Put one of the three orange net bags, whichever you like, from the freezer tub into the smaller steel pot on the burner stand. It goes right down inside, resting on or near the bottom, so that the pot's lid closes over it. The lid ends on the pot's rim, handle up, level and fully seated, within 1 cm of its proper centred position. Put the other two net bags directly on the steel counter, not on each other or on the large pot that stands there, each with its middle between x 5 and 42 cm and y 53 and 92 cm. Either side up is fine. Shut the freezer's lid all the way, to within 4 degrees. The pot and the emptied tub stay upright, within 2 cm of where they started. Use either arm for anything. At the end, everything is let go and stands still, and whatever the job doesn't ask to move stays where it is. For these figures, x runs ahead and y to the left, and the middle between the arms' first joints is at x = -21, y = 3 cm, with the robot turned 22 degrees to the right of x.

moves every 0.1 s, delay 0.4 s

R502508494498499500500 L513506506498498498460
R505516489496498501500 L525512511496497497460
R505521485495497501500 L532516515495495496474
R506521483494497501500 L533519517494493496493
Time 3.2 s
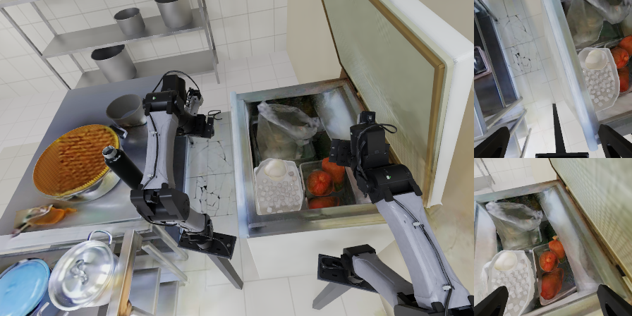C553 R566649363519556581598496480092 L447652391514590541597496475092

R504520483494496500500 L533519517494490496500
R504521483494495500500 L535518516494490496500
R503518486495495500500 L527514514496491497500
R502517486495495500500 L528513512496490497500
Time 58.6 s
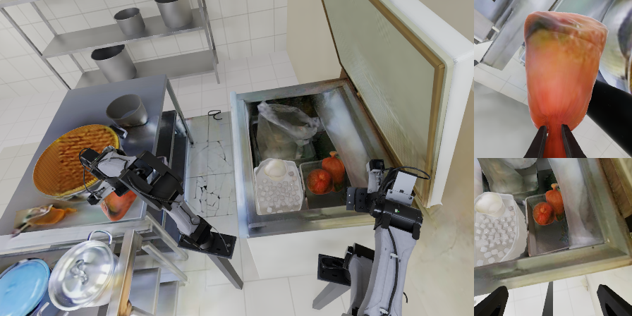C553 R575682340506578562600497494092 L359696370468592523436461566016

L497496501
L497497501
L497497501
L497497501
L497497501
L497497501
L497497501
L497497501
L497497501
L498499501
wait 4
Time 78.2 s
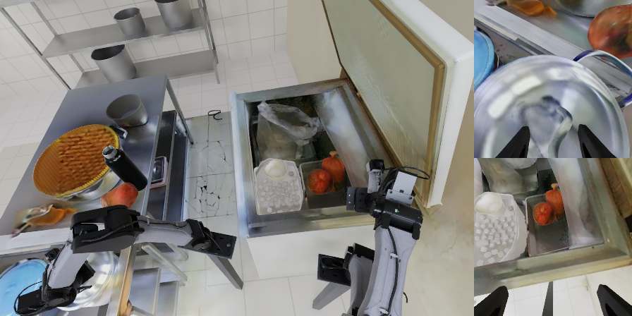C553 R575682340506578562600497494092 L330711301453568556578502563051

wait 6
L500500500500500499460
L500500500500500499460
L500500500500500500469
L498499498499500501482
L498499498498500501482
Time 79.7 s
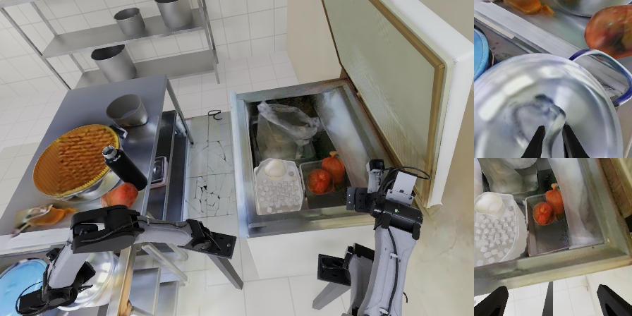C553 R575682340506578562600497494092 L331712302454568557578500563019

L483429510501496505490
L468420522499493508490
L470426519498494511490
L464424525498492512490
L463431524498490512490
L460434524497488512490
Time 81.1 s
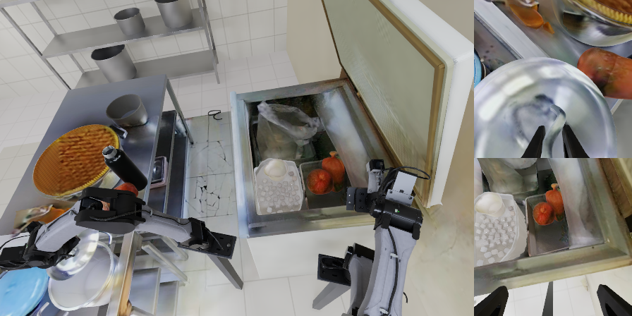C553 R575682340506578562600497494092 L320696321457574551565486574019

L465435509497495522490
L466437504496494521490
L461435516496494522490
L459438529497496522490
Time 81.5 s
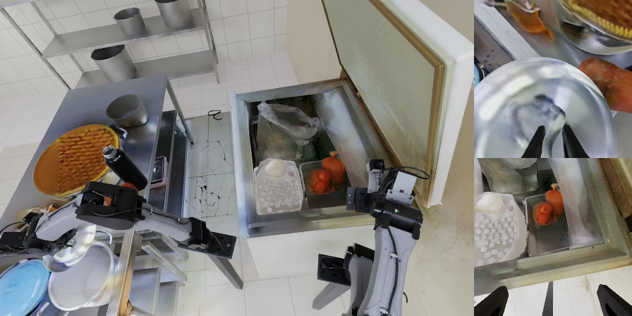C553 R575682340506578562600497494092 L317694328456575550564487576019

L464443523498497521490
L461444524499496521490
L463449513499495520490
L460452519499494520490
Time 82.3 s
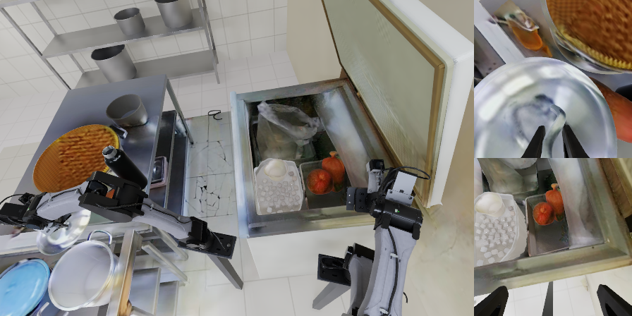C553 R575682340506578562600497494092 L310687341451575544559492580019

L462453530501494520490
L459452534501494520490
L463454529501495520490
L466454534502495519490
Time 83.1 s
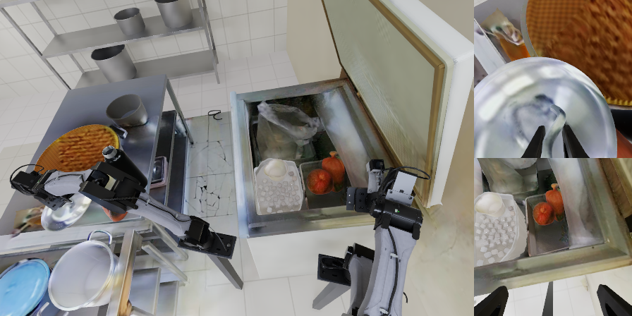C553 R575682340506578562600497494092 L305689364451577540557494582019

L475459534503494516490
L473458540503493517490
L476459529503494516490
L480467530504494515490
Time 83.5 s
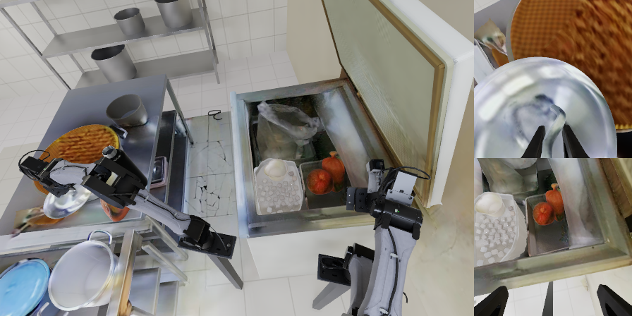C553 R575682340506578562600497494092 L303688376449576539557496582019

L481473529504494514490
L479474527504494514490
L478484527503494514490
L481496529503495512490
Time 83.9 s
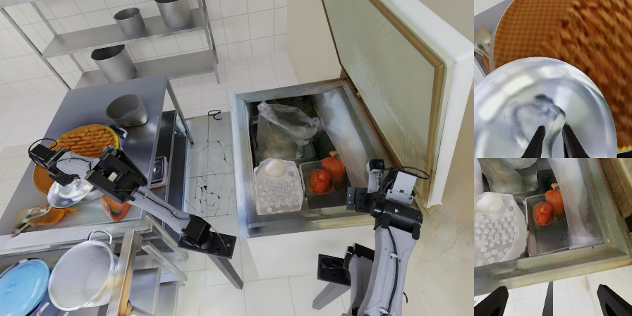C553 R575682340506578562600497494092 L302689388447576537556498583019

L482496522503496512490
L485507520502497509490
L488518518501498507490
L489517514500498506490
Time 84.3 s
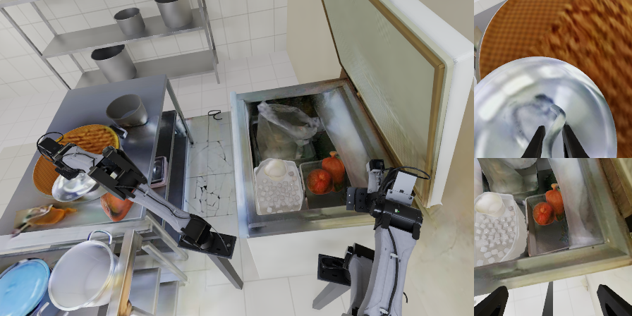C553 R575682340506578562600497494092 L301690394444575536553499585019

L491514510499498505490
L493512505498498504533
L493511503498498503533
L493510503498499503526
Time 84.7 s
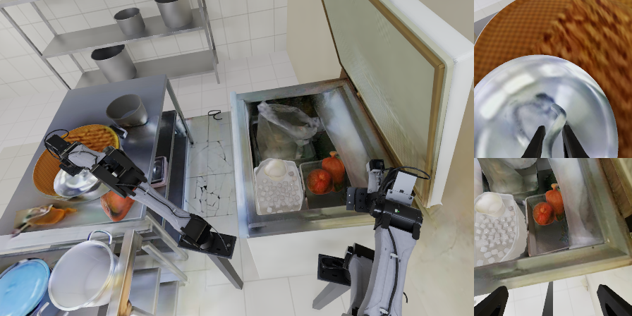C553 R575682340506578562600497494092 L299692399440571537552499586019

L491499502500499505500
L491499502500499505500
L491499502500499505500
L498480497500499505500
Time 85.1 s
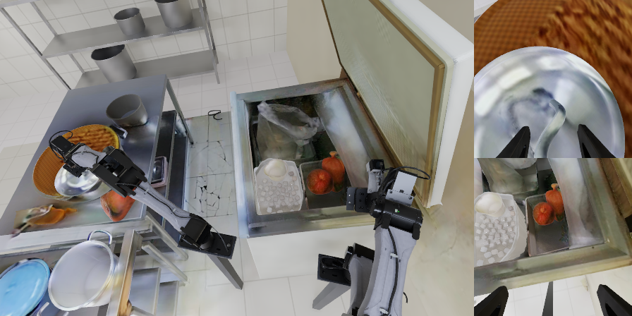C553 R575682340506578562600497494092 L299696401440572536551500586050

L504461492500499505500
L511440486500499505500
L519418481500499505500
L513419485501499507500
L504423492503499511500
L497438497504499512500
L495453497503499511500
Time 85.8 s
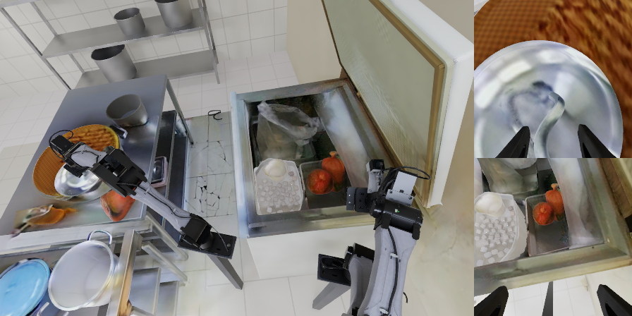C553 R575682340506578562600497494092 L304695398445576533551500586051

L494456497503499511500
L492455498504499512500
L492455499504499512500
L492455499504499512500
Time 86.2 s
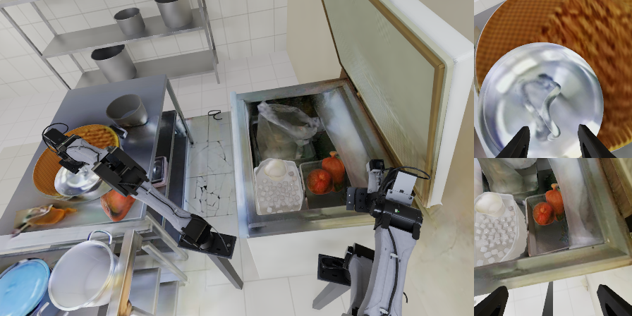C553 R575682340506578562600497494092 L306687397445577533551500586051

L492455499504499512500
L492455499504499512500
L492454499504499512500
L492456499504499511500
L492462499503499510500
L492470500502499509500
L493476499502499508500
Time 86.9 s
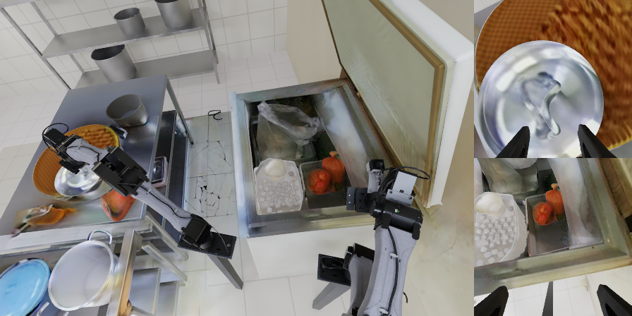C553 R575682340506578562600497494092 L306685397444576533551500586051

L493477499502499508500
L493477499502500508500
L493477499502500507500
L493478499502499507500
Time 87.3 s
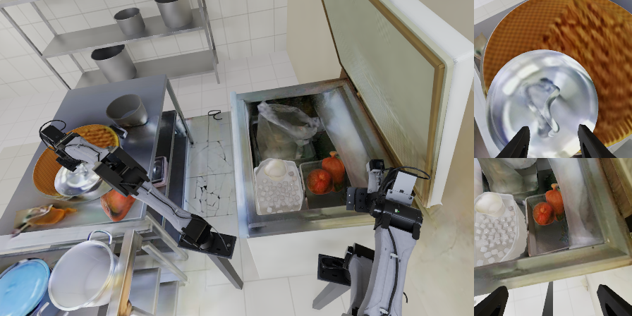C553 R575682340506578562600497494092 L306681397442574534551500586051

L493479499502499507500
L493479499502499507500
L493479499502499507500
L493479499502499507500
L493479499502499507500
L493480499502499507500
L493482500502499506500
L494488500501500504500
L495494500
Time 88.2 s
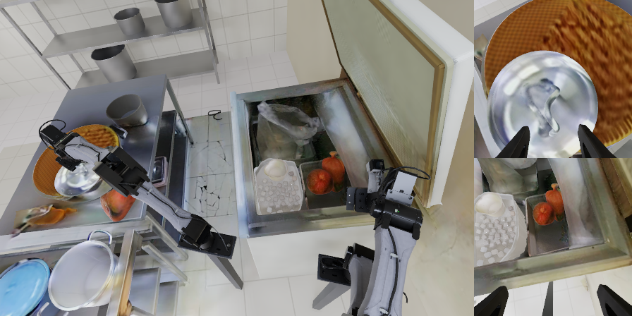C553 R575682340506578562600497494092 L306680397441573534551501586051

L495495500
L496497500
L496498500
L496498500
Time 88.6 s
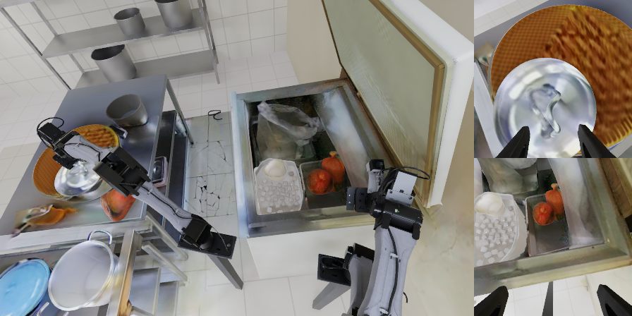C553 R575682340506578562600497494092 L305676397439571535551501586051

L496498500
L496498500
L496498500
L496498500
L496498500
L496498500
L496500500
L497503499
L498505499
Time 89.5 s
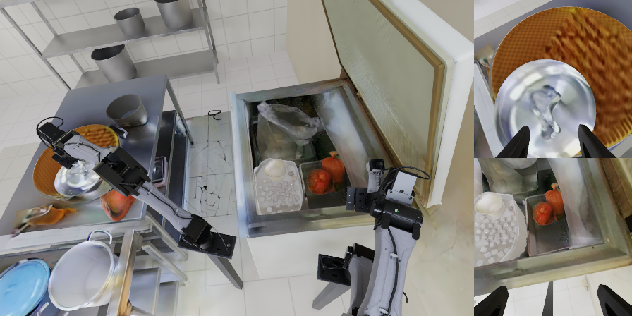C553 R575682340506578562600497494092 L305675397438570535551502586051

L498505499
L498505499
L512500498500502500505
L526495498499505499505
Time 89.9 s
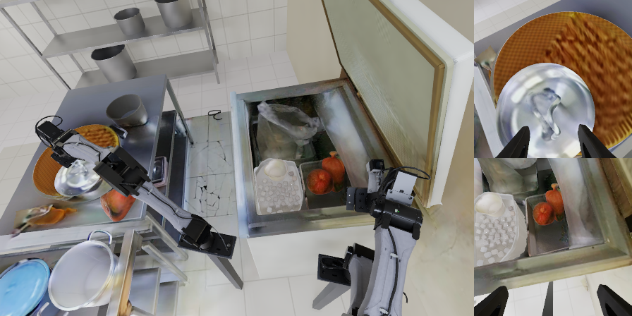C553 R575682340506578562600497494092 L305674397438569536551502586051

L536492498499507499500
L541483502501509500500
L544482504501510500500
L547487508501512499500
L539495511501512498500
L540499510501512497500
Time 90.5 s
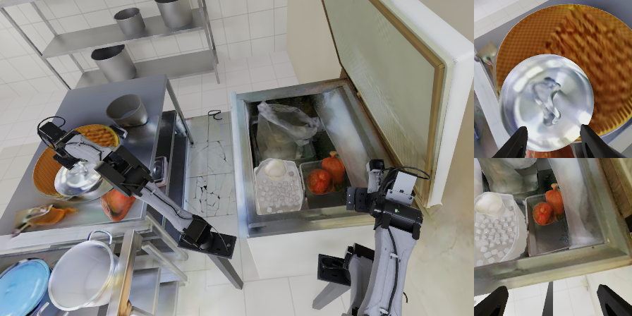C553 R575682340506578562600497494092 L311673394439571535553503585055

L543501509501512496500
L549500508500513495500
L542498509501512496500
L545500508500512496500
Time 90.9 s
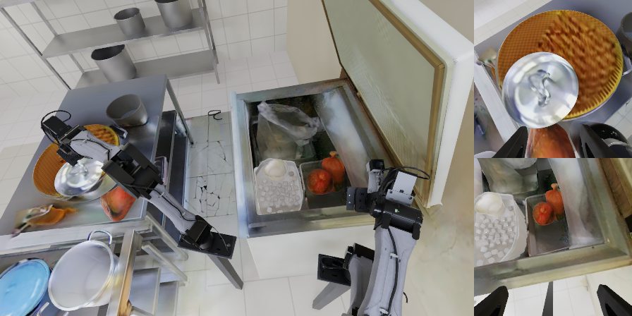C553 R575682340506578562600497494092 L323664393439569540559505581055

L550508506498513493500
L556512506497514492500
L548512506498513492500
L549515505497513492500
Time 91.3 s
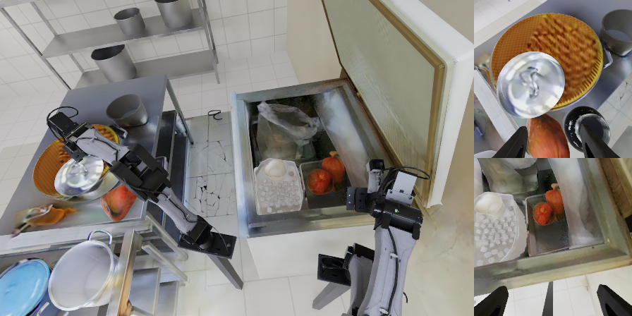C553 R575682340506578562600497494092 L333659393441567545565505576055

L551518505497513492500
L558522505496515491500
L550520505496513491500
L550520504496513492500
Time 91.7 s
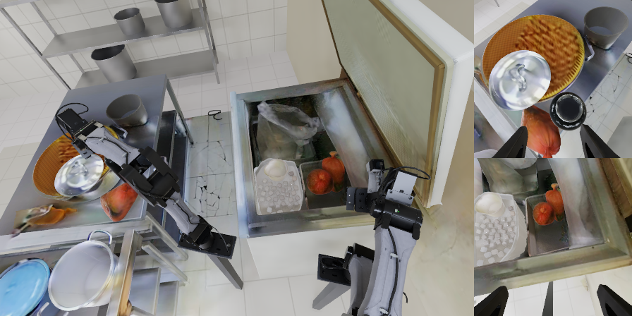C553 R575682340506578562600497494092 L345655394445566551572506569055

L551523505496513492500
L558529505495515491500
L549525504495513491500
L548525504495513492500
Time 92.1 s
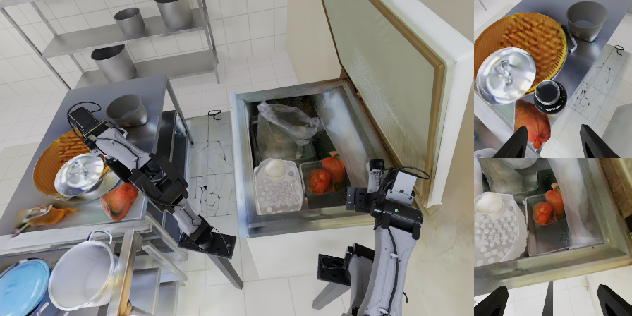C553 R575682340506578562600497494092 L358654395451567555579507561055

L549529504495513492500
L556533504494515492500
L547529503495513492500
L546527502495512493500
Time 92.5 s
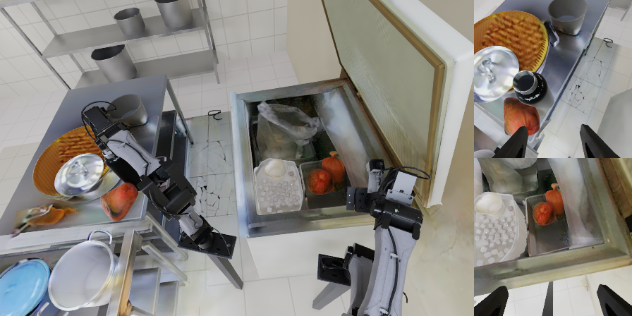C553 R575682340506578562600497494092 L371656396457568559585508552055

L548528502494513493500
L554532503493514493500
L544528501493512493500
L543529499493511493500
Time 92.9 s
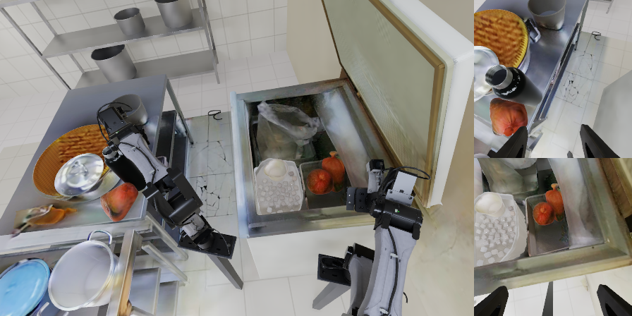C553 R575682340506578562600497494092 L383659397464570562590508542055

L544530498492511494500
L552533498492512494500
L542529497492509494500
L539529495492508495500
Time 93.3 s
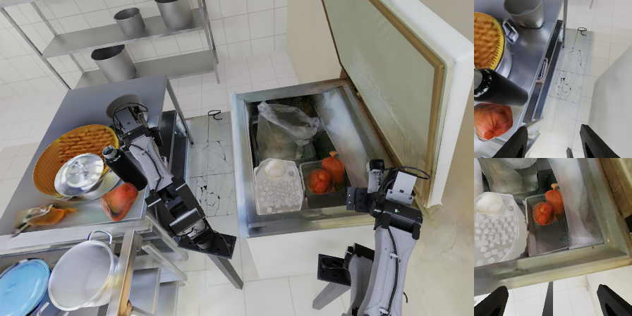C553 R575682340506578562600497494092 L395662399473571565595508531055

L540530496492508495500
L547533496491509495500
L538528496492507495500
L535527495492506496500
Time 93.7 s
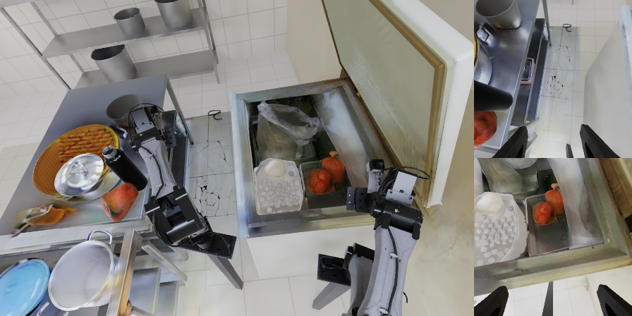C553 R575682340506578562600497494092 L410665401483572567598508517055

L537528495492506496500
L544531496492508496500
L536527496492506497500
L533526497493505497500
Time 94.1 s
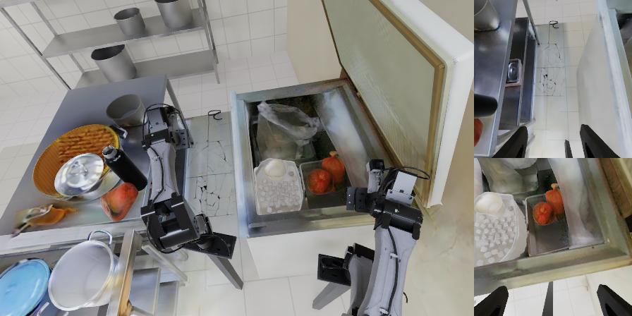C553 R575682340506578562600497494092 L422669402491574567600507505055

L535525498493506498500
L542528499493508498500
L533526499494506498500
L532529501493505498500
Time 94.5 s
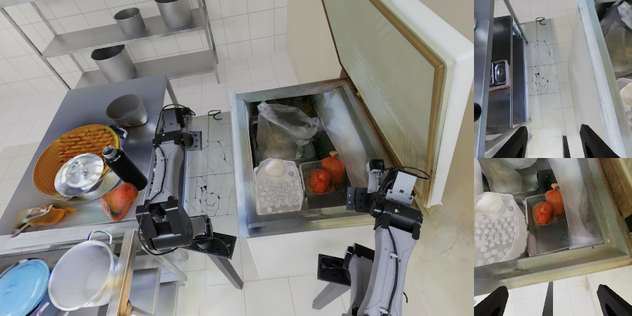C553 R575682340506578562600497494092 L434672402499576565600507495055

L534531502493505499500
L541534503492508499500
L533532502493506499500
L531532503493505499500
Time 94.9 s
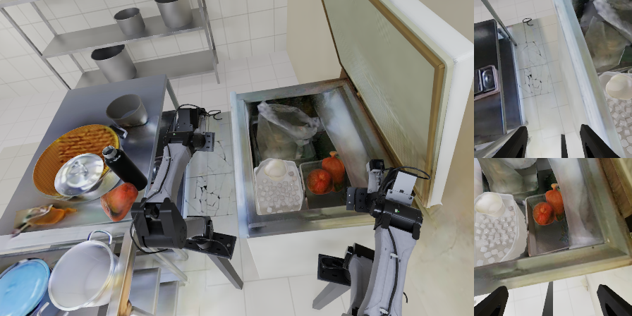C553 R575682340506578562600497494092 L447675402506577564598506483055

L534532503493505500500
L541535502493507500500
L533532501493505500500
L531532501494505500500
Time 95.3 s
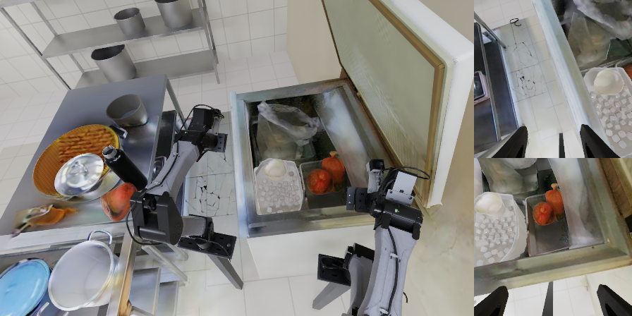C553 R575682340506578562600497494092 L459679403513578561596505473055

L533534502494505501500
L540537502494507501500
L532535500494505501500
L530533501495505501500
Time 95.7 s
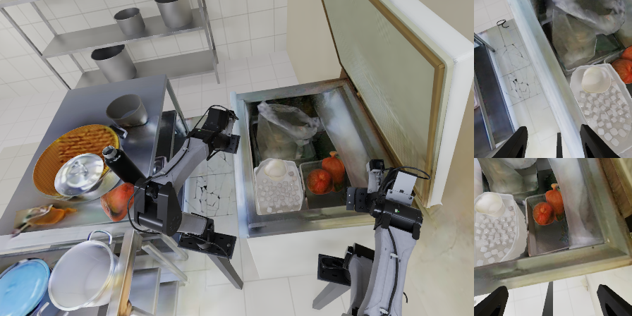C553 R575682340506578562600497494092 L470683404518580558593504464055

L532533501495505501500
L539538501494507501500
L532534500494505501500
L532530502496505500500
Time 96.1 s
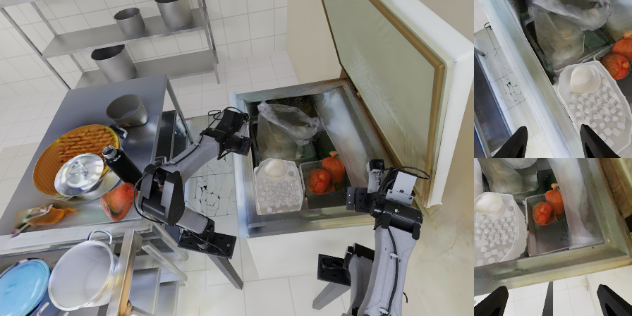C553 R575682340506578562600497494092 L482689404523581554589504456055

L535527504497505500500
L541530505497507500500
L534528503497505500500
L533530502496505500500
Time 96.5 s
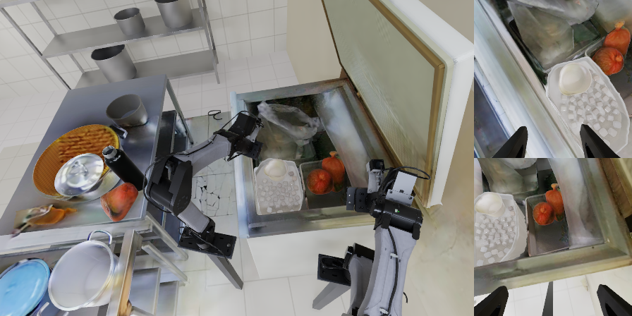C553 R575682340506578562600497494092 L491696404525583549586504449055

L535531502496505500500
L541535503496506500500
L533533500496505500500
L531534498496505501500
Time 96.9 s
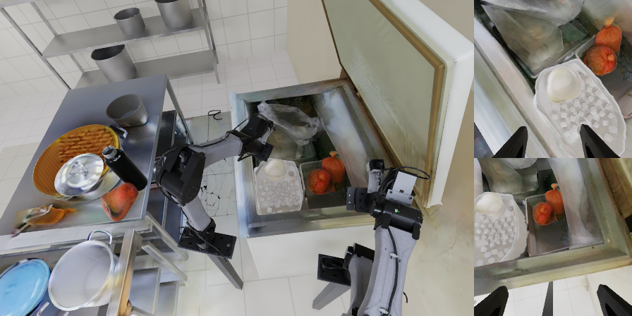C553 R575682340506578562600497494092 L502703405529584546581504442055

L533535499496505500500
L539539500496507501500
L532537497495506501500
L530539496495506501500
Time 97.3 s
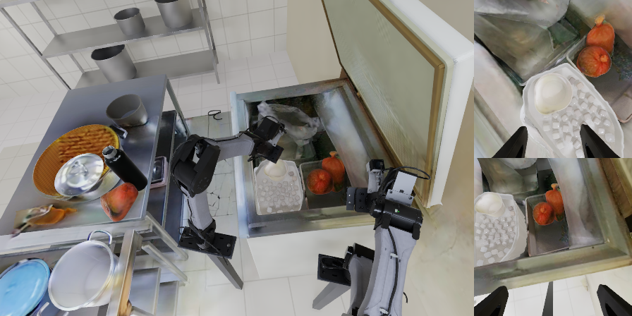C553 R575682340506578562600497494092 L512710406531584544577504437055

L531539496495506501500
L537544496495507501500
L530542493494507502500
L529543491494507502500
